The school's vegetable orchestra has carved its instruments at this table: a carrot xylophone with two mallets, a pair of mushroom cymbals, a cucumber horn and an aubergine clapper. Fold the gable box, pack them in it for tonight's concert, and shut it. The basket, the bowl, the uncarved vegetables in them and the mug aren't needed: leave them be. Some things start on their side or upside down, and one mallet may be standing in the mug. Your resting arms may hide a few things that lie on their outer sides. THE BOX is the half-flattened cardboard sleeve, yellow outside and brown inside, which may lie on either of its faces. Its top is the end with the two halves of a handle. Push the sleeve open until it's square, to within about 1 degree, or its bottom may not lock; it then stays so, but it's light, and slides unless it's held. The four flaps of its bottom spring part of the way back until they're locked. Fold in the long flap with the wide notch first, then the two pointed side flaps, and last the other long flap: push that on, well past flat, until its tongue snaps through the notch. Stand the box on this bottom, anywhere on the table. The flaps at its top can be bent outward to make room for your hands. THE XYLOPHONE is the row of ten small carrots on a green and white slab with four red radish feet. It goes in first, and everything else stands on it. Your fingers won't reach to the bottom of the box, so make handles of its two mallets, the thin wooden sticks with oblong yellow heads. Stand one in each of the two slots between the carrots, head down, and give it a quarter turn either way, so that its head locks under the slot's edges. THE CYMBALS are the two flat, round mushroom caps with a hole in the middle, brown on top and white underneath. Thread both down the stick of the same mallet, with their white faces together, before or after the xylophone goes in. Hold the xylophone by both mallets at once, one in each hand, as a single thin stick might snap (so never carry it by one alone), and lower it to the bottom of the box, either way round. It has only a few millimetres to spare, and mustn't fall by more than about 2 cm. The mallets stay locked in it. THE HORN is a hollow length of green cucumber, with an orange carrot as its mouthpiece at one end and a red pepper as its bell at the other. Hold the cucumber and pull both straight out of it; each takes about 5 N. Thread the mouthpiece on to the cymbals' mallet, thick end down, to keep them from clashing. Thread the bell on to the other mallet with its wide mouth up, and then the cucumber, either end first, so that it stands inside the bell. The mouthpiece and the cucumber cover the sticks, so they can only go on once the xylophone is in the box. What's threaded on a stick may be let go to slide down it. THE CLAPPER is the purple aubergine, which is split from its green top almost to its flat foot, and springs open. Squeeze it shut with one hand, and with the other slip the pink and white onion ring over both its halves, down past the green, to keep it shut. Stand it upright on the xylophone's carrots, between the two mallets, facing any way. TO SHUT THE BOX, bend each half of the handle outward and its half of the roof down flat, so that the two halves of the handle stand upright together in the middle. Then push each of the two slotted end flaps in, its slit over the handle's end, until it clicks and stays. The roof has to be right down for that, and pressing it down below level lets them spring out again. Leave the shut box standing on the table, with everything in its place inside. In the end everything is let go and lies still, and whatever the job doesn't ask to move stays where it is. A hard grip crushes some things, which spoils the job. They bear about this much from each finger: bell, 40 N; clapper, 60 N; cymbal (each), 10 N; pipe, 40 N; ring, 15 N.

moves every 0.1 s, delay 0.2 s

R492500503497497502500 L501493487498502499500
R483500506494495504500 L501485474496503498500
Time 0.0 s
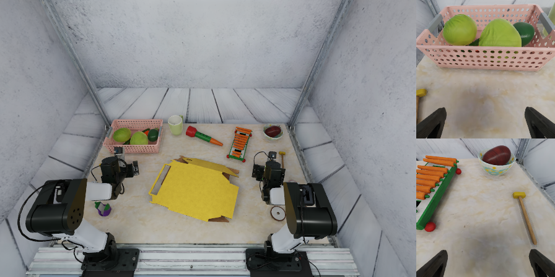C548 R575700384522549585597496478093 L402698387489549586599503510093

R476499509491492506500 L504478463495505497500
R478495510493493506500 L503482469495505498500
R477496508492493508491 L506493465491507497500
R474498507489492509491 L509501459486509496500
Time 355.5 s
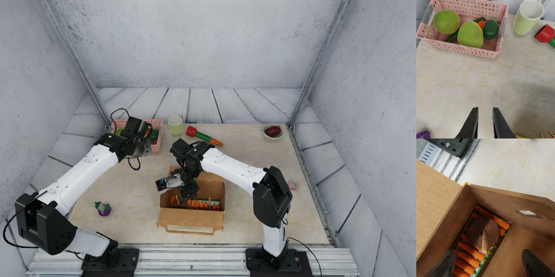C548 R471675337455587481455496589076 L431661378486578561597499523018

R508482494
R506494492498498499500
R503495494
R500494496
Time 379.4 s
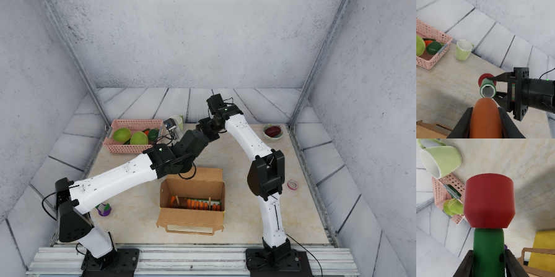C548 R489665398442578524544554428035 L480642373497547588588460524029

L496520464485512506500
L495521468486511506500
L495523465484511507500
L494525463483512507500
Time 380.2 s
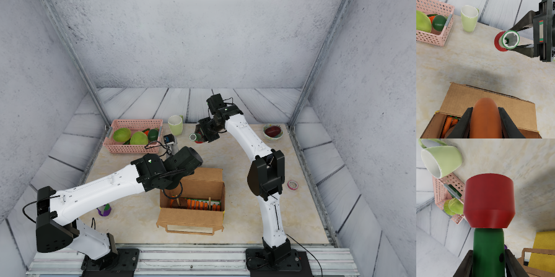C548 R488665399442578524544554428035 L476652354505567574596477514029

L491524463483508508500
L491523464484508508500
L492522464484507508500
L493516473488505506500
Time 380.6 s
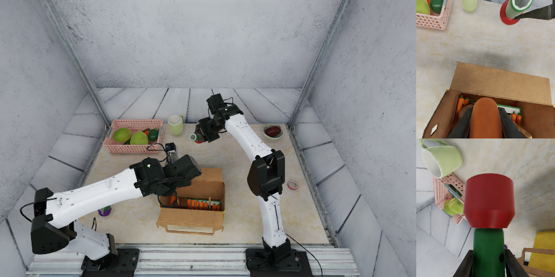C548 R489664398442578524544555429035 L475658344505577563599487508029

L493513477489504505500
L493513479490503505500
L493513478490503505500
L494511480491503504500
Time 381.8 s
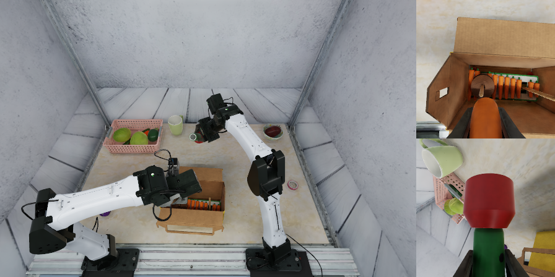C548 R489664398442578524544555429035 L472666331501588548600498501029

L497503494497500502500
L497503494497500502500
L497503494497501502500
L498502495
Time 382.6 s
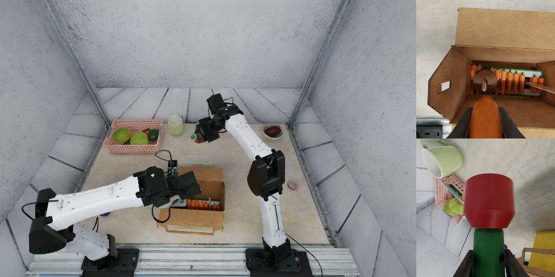C548 R489664399442578524544555429035 L471667329500589545600500501029

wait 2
L500503505500499499500
L499505508499499499500
L499506510
L500504512
L501502512
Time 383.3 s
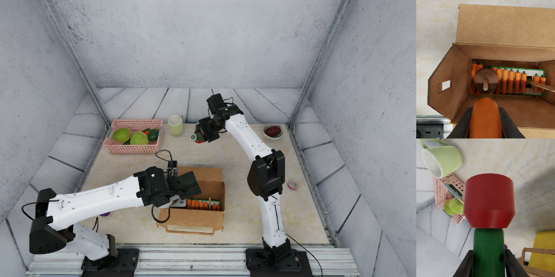C548 R489664399442578524544555429035 L470668330499590544600501502029

L502501510
L502504508
L503507506
L503507505
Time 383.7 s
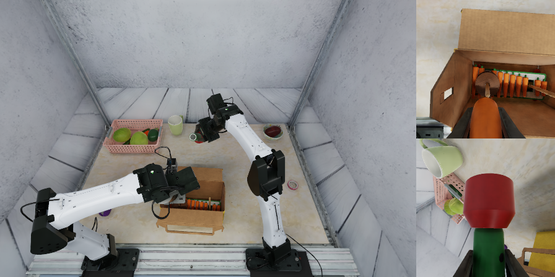C548 R489664399442578524544555429035 L470668332499590543600500502029

L503504505
L503502505
L502502505
L502502504
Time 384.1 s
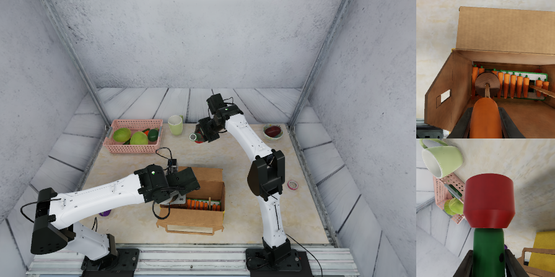C548 R489664399442578524544555429035 L470669332499590543600500501029

L502501504
L502501504
L501501503
hold
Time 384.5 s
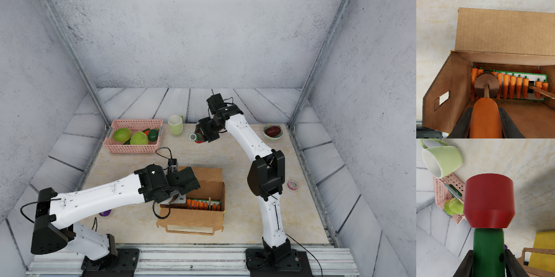C548 R489664398442578524544555429035 L470670333500590544600500501029

hold
hold
hold
L500503500
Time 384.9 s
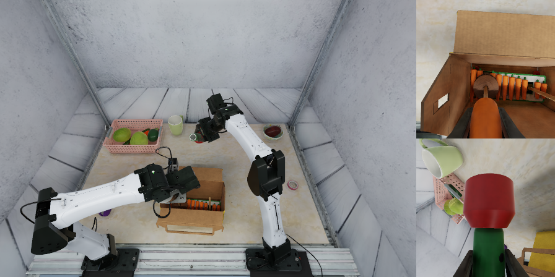C548 R489664398442578524544555429035 L470670333500590544600499501029

L500506500
L500508500
L501509500
L502508501
L502508501
L502511501
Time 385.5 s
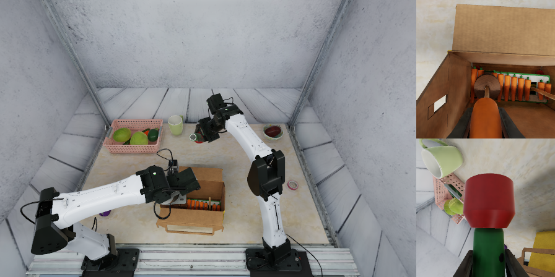C548 R489664398442578524544555429035 L470673333499590544600500501029

L502512501
L502512502
L502506502
L502505502
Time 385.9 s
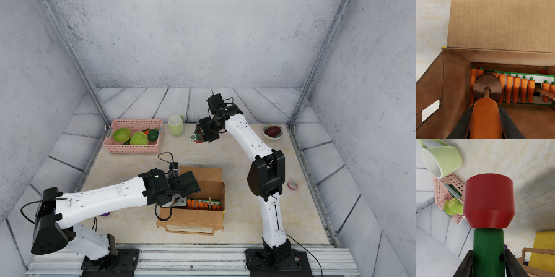C548 R489664398442578524544555429035 L470677333499590543600501501029

L502506502
L502508501
L501508501
L502507501
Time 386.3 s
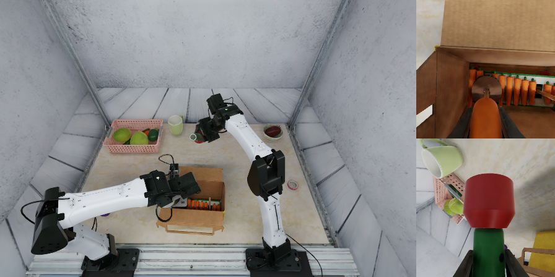C548 R489664398442578524544555429035 L470679334499590544600500501029

L502504501
L502502501
hold
hold
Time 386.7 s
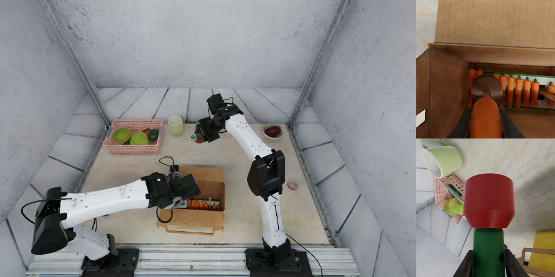C548 R489664398442578524544555429035 L470681334500590544600500501029

hold
hold
L500500500500500499514
L500500500500500499511
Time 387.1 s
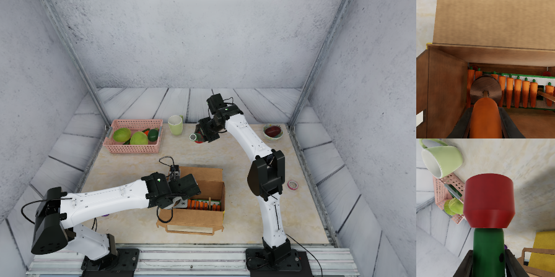C548 R489664398442578524544555429035 L471681334500590544600499501029

L499500500500500499506
hold
hold
L500498500
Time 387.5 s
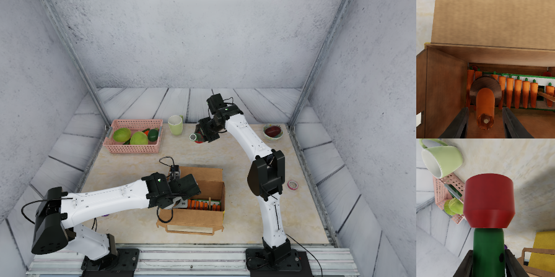C548 R489664398442578524544555429035 L471682334500590544600499501040

L500498500
L500483496
L501469492
L501456489
L500450487
L495466489
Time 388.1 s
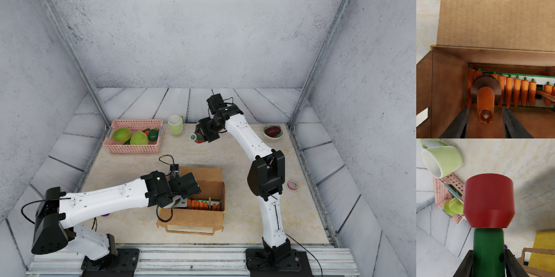C548 R489664398442578524544555429035 L472676333502590544600498500040

L491482492499499503500
L490495494499499504500
L494496496
L497495498
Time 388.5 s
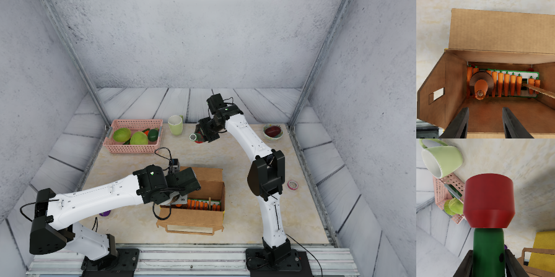C548 R489664398442578524544555429035 L471668331502590544600498500040

L499495498
L500495499
L501496500
L500497501
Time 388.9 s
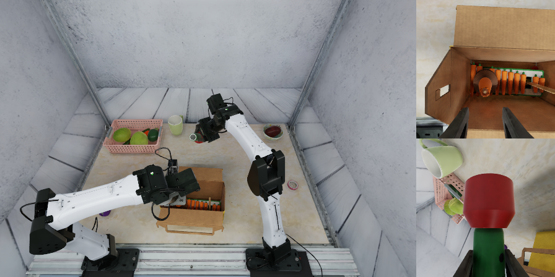C548 R489664398442578524544555429035 L471668330501590543600499500040

hold
hold
hold
hold
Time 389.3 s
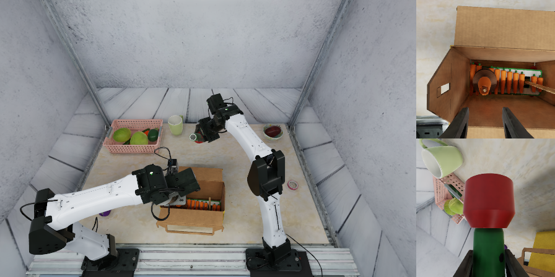C548 R489664398442578524544555429035 L471667330501590543600499500040

L502496515502507498500
L504491529503515496500
L506488540506522495500
L510487541507527494500
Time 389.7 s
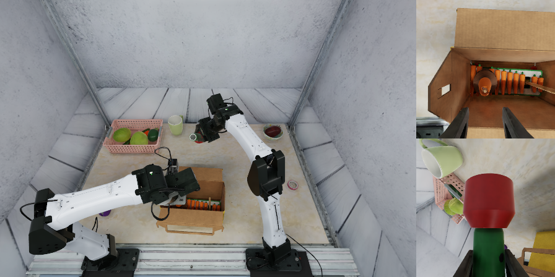C548 R489664398442578524544555429035 L470666334502589545600499497040

L515489537509531495506
L518492536511532496506
L520491536513532497506
L520489536516531497500
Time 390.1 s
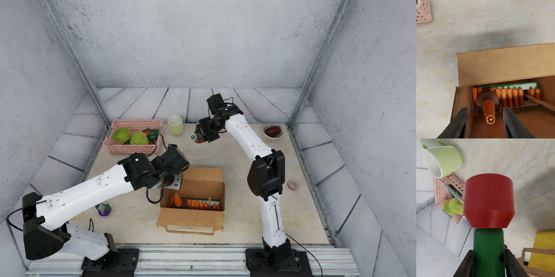C548 R489664398442578524544555429035 L470662347515585550597496477045

L521487536519530497500
L520486536521529498500
L520483536523527499505
L520481536524526499505
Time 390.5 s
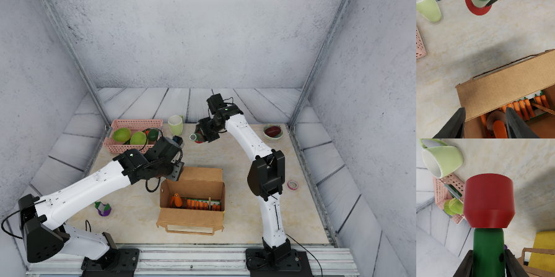C548 R489664398442578524544555429035 L471660358527578556589502455048

L519480536525524500505
L518481535526523501500
L517484525520518500500
L516486523519516501500
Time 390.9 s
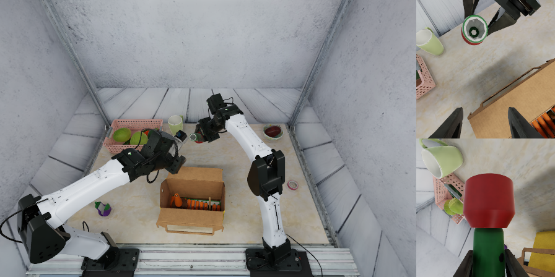C548 R489664398442578524544555429035 L473656368536567565579515440055

L516488522519515501500
L513491523518514502500
L512495518514511501500
L513495516512510501505
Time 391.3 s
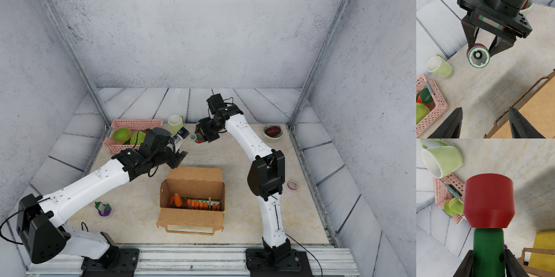C548 R489664398442578524544555429035 L475653374541558571571528436055

L512496514511509500505
L511498515511509501500
L510499515510508501500
L510498514510508501500
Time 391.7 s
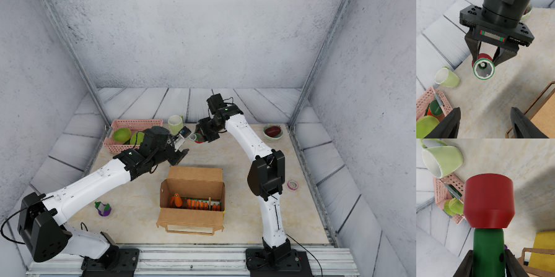C548 R489664398442578524544555429035 L476651377543552574567536435059

L510498514510509500500
L509499511508508499500
L509500508506507499500
L510501505504506498500
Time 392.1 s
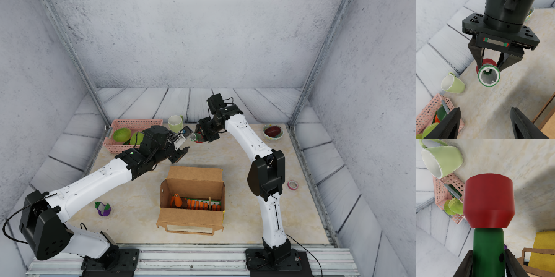C548 R489664398442578524544555429035 L476650381544548576564543436059

L509502504503505498500
L509503504503505498500
L509503504503505498500
L507502503502504498500
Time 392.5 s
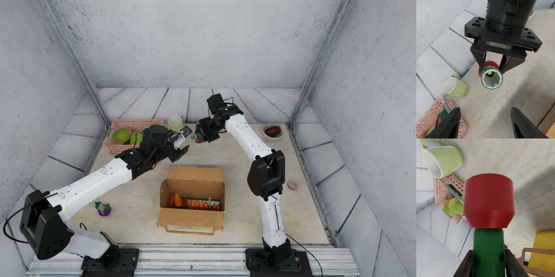C548 R489664398442578524544555429035 L477649381545546576563544436059

L505499503502503498500
L502496502
L501497501
hold
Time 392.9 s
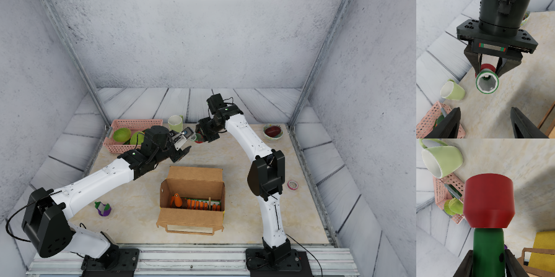C548 R489664398442578524544555429035 L479650382549544575561544434059

hold
hold
L499502499
hold
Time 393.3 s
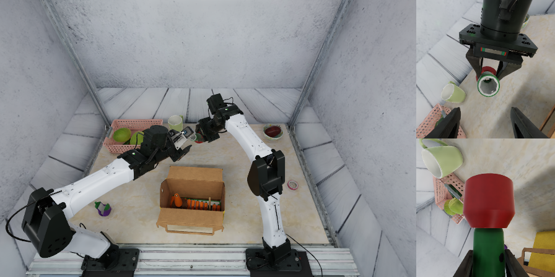C548 R489664398442578524544555429035 L479650382550544575561544434059

hold
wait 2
L507504507
L513508513
L517510517501500500500
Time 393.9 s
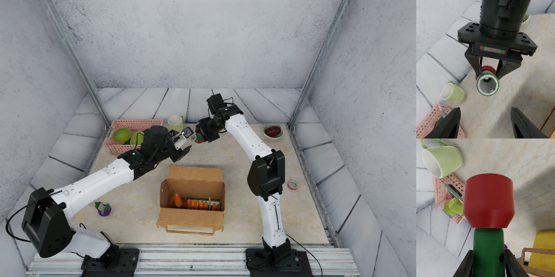C548 R489664398442578524544555429035 L479651382549544575561544434059

L517503517
L514491513505501497500
L512484513506500497500
L511484512505500497500
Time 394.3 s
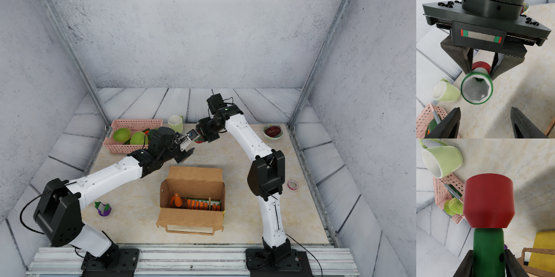C548 R489664398442578524544555429035 L482659386548548573559543432059

L510487513504500497500
L509491512503500498500
L507492510503500498500
L507491510503500498500
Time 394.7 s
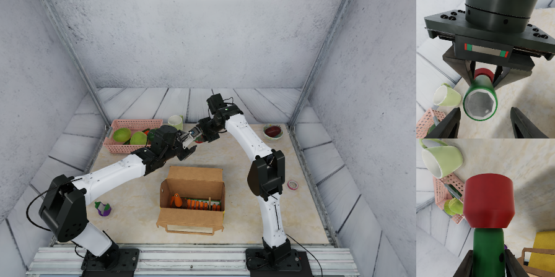C548 R489664398442578524544555429035 L484658389549546574560544433059

L508490510503500498500
L507489509503500498495
L506489507503500498495
L504489505503500498490
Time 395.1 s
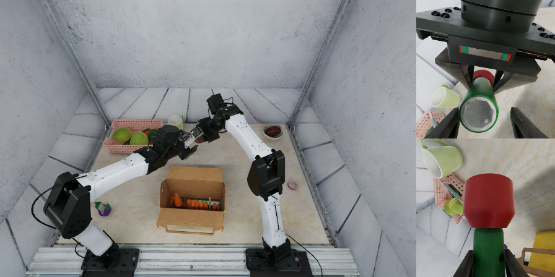C548 R489664398442578524544555429035 L485659390549547574560544433058

L504488505503500498490
L504489505503500498493
L504489505503500498500
L503490504503500499500
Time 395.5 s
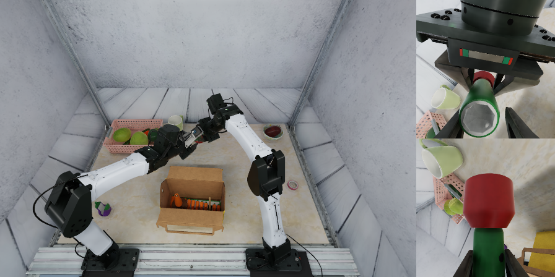C548 R489664398442578524544555429035 L486659391549546574560544433045

L502494502
L501498501
L500500500500500500495
L500501500500500500495
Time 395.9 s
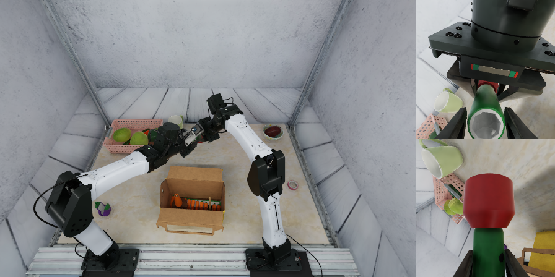C548 R489664398442578524544555429035 L486656392550543575561545434045

L500500500500500500490
L500500500500500500490
L500501500500500500490
L500500500500500500490
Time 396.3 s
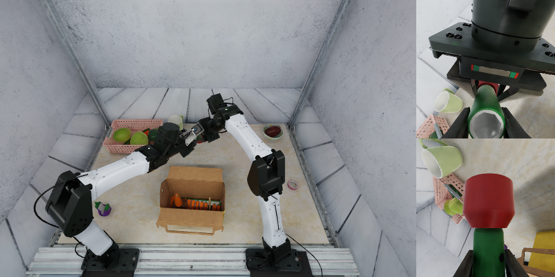C548 R489664399442578524544555429035 L487656392550543575560545434035

L500500500500500500495
L500500500500500500495
L500501500500500500495
L500500500500500500505
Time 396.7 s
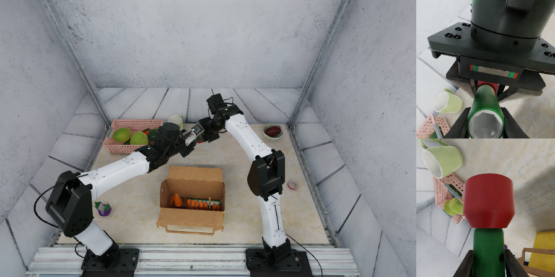C548 R489664399442578524544555429035 L487656392550543575560545434034

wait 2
R500500500500500500526
R500500500500500500526
R500500500500500500515
L500497499
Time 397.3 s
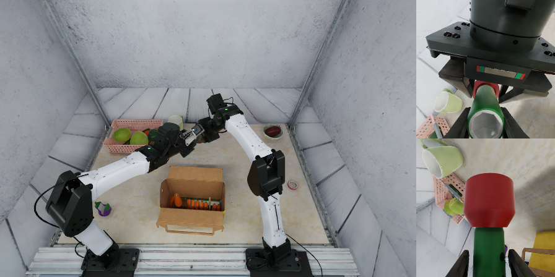C548 R489664399442578524544555429059 L487657392550544575560545434034

L500496500
L500497499
R509489496 L499497500
R518477492 L500497500
R525466487 L500497500
R522467489 L500497499
R523468485501499504506 L500497500
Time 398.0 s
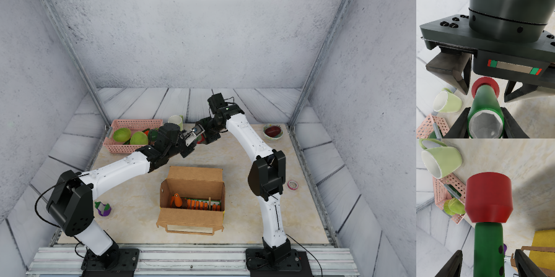C548 R492661398443578524543554428059 L487657392550544575560545434034

R523473480500498507506 L499497500
R524484479501496513513 L498497499498498492500
R523491481504495518510 L496497499495497485500
R517496485508494522515 L495497498493495479500
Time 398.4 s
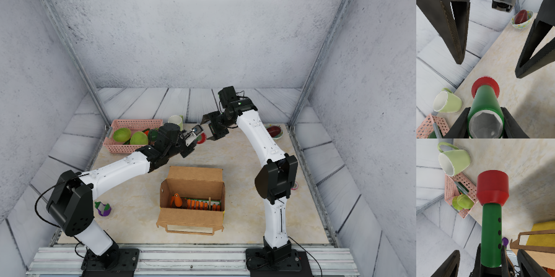C548 R500651393438574527539559429070 L487657392550544575561544434034

R511493491512492525511 L493494498492495474500
R505489496516490526509 L495488498493495471500
R502485498518489526500 L496485498493496470500
R499484499520488526500 L497483498493497469500
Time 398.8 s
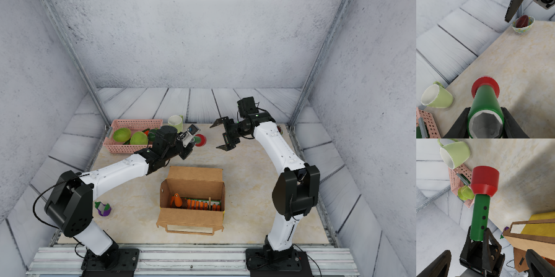C548 R508653387424559528528568432086 L484661391552542574571527435034

R498483500520487525500 L497484498493497469500
R496483501516490519500 L497484497492498469500
R495483502512493512500 L498485497492499470500
R495485500508495507500 L498484496492499470500
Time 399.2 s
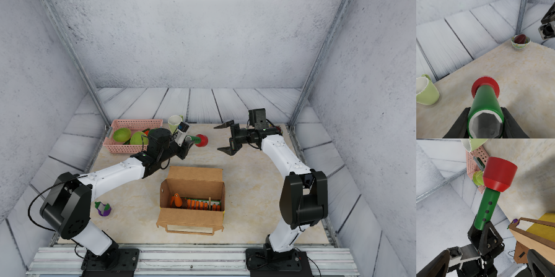C548 R509653387412537528516581444088 L482661391558535574578502438034

R497489499504496505500 L497483496492500470500
R498495498501497503500 L497483496491500470500
R499497498500498502500 L496483496491501470500
L496483496491502470500
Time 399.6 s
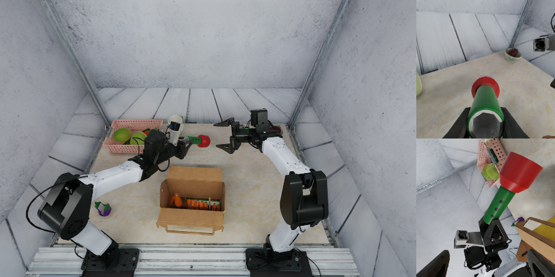C548 R508649387409531527514586450088 L481661391563527572577476441034

L496484495491503470500
L496484495491503471500
L496486494490504471500
L497488495489505472500
